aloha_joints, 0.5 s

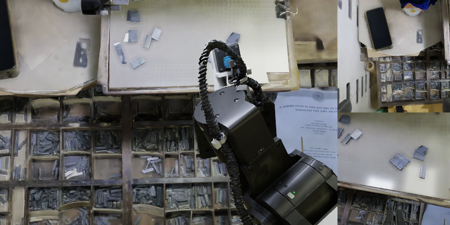R joints 40 64 44 -25 23 17, 284 -74 163, 75 13 -65, 21 -98 5, 3. L joints 12 76 98 -83 7 10, 275 269 306, 49 -2 -87, -1 -100 2, 94. Camera 50 -1 799, 32 0 -95, 1 -100 0
[0.205, 1.328, 1.707, -1.451, 0.118, 0.178, 1.00, 0.703, 1.116, 0.771, -0.439, 0.394, 0.303, 0.03]

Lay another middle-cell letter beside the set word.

[0.205, 1.328, 1.707, -1.451, 0.118, 0.178, 1.00, 0.564, 1.323, 0.872, -0.210, 0.438, 0.341, 0.00]
